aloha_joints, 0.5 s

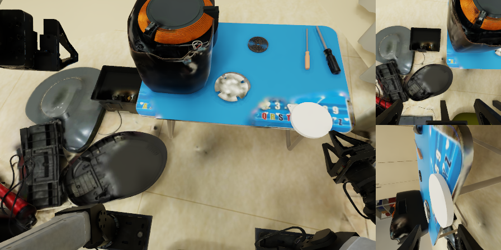R joints -50 95 10 37 -62 47, 263 -310 33, 88 32 -35, -34 -10 -94, 49. L joints 14 76 97 -84 7 11, 270 275 309, 47 0 -88, 1 -100 0, 95. Camera 62 3 560, 38 10 -92, 10 -99 -6
[0.243, 1.322, 1.689, -1.465, 0.115, 0.199, 1.00, -0.868, 1.664, 0.183, 0.650, -1.074, 0.819, 0.52]

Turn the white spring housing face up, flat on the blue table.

[0.243, 1.322, 1.689, -1.465, 0.115, 0.199, 1.00, -0.707, 1.936, 0.188, 1.091, -0.961, 1.016, 0.52]
